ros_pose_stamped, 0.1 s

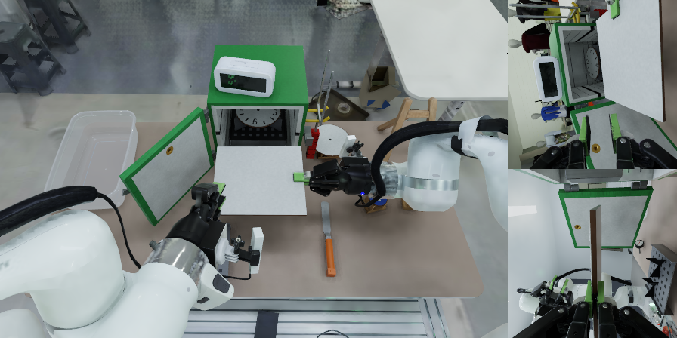R 411 -96 214, 2 100 1, 0 1 -100, 7. L 308 76 324, 89 -22 -41, -41 2 -91, 28. Camera 1 -1 867, 56 1 -83, 1 -100 -1
right_pose: {position: {x: 0.4105, y: -0.0961, z: 0.2140}, orientation: {x: -0.703, y: 0.005, z: -0.007, w: 0.711}}
right_gripper: {position: 0.0072}
left_pose: {position: {x: 0.3076, y: 0.0761, z: 0.3240}, orientation: {x: -0.544, y: 0.638, z: -0.442, w: 0.318}}
left_gripper: {position: 0.0276}

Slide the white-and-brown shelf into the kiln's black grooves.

right_pose: {position: {x: 0.4144, y: -0.0922, z: 0.2138}, orientation: {x: -0.704, y: 0.007, z: -0.009, w: 0.710}}
right_gripper: {position: 0.0004}
left_pose: {position: {x: 0.2958, y: 0.0483, z: 0.3202}, orientation: {x: -0.529, y: 0.593, z: -0.469, w: 0.385}}
left_gripper: {position: 0.0282}
